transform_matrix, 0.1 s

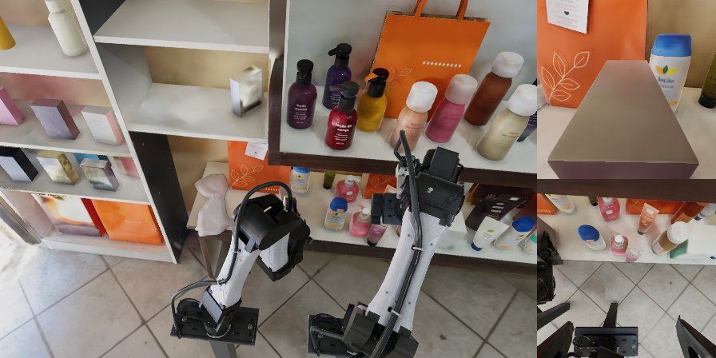R 191 -225 312, 49 -2 -87, 1 -100 3, 92. L 356 31 66, 97 18 -13, 18 -98 -4, 30. Camera -287 19 955, 65 7 -76, 11 -99 1
right matrix: 0.870 0.009 0.493 0.191 0.023 -0.999 -0.024 -0.225 0.492 0.032 -0.870 0.312; gripper: 0.092
left matrix: 0.134 0.177 0.975 0.356 -0.013 -0.983 0.181 0.031 0.991 -0.037 -0.130 0.066; gripper: 0.030

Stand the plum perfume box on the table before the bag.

right matrix: 0.870 0.008 0.493 0.191 0.023 -0.999 -0.024 -0.225 0.493 0.032 -0.869 0.312
left matrix: 0.119 0.205 0.972 0.359 0.012 -0.979 0.205 0.030 0.993 -0.013 -0.119 0.061; gripper: 0.024
